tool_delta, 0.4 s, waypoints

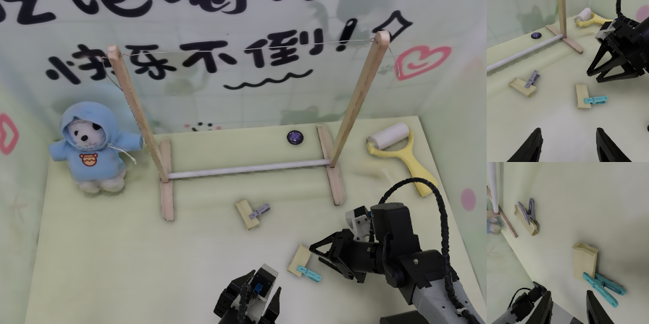R 154 781 159, -67 71 21, 60 69 -41, 35. L 31 710 87, 47 52 72, 84 0 -55, 54. Camera 852, -1 90 43, 100 1 0

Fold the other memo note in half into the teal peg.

R490478480487501504509 L500462481503483500501
